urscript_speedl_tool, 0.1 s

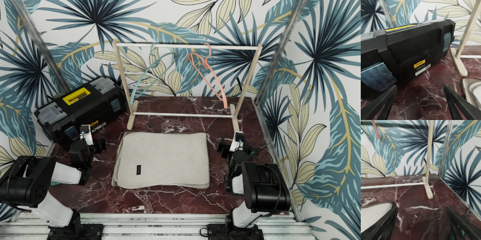R 255 760 508, 15 13 98, 99 -1 -15, 89. L -412 782 535, -21 26 94, 98 12 18, 89. Camera 884, 1 77 63, 100 -1 0

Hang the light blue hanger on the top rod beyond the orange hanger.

speedl(in_tool([0.103, -0.157, -0.019, -0.07, -0.02, 0.01]), a=5) # right
rq_move(14) # right
speedl(in_tool([0.000, 0.000, 0.000, 0.00, 0.00, 0.00]), a=5) # left
rq_move(0) # left
